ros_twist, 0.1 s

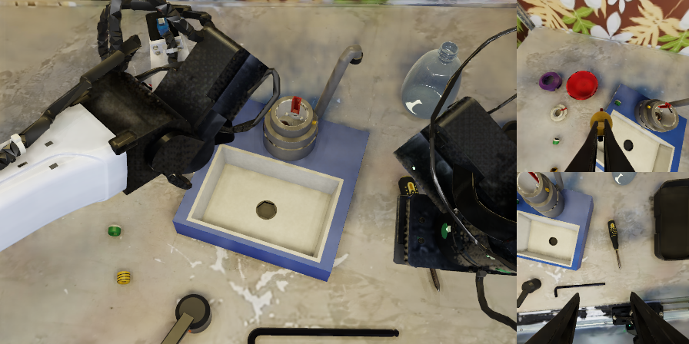R 198 -189 198, 34 -3 -94, -9 -100 0, 65. L 372 90 185, 70 12 -70, 20 -98 3, 8. Camera 4 0 696, 48 0 -88, 0 -100 0

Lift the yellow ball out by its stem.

right_twist: {linear: {x: 0.000, y: 0.000, z: 0.000}, angular: {x: 0.00, y: 0.00, z: 0.00}}
right_gripper: {position: 0.066}
left_twist: {linear: {x: -0.041, y: 0.120, z: -0.070}, angular: {x: 0.03, y: -0.01, z: 0.41}}
left_gripper: {position: 0.000}
